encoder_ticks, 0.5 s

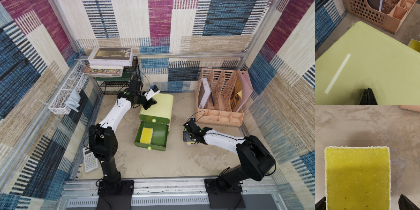R joints 34 88 45 -26 19 32, 292 -176 46, 45 -8 -89, -4 -100 7, 86. L joints -17 107 100 -42 35 36, 441 73 240, 33 -71 -63, -91 -42 -1, 0. Camera -115 54 906, 63 0 -78, -2 -100 -2
2437,3045,2561,1753,2263,2408,86,1860,3270,3190,1566,2448,2461,0

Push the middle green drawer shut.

2785,2918,2584,1514,2414,2735,86,1857,3277,3183,1561,2437,2458,0
